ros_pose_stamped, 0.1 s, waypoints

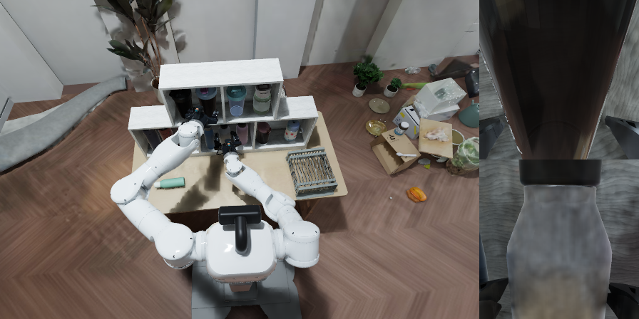R 671 65 147, 98 20 -9, 20 -98 -1, 78. L 667 137 364, 90 -25 -35, -27 -96 0, 78. Camera -185 7 1361, 50 -2 -87, -3 -100 0
right_pose: {position: {x: 0.6709, y: 0.0648, z: 0.1472}, orientation: {x: -0.735, y: -0.072, z: -0.670, w: 0.072}}
right_gripper: {position: 0.0785}
left_pose: {position: {x: 0.6670, y: 0.1372, z: 0.3644}, orientation: {x: 0.815, y: -0.112, z: 0.563, w: 0.075}}
left_gripper: {position: 0.0784}

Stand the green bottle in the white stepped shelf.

right_pose: {position: {x: 0.6447, y: 0.0592, z: 0.1503}, orientation: {x: -0.738, y: -0.075, z: -0.666, w: 0.071}}
right_gripper: {position: 0.0788}
left_pose: {position: {x: 0.6172, y: 0.1529, z: 0.3727}, orientation: {x: 0.827, y: -0.153, z: 0.537, w: 0.069}}
left_gripper: {position: 0.0788}
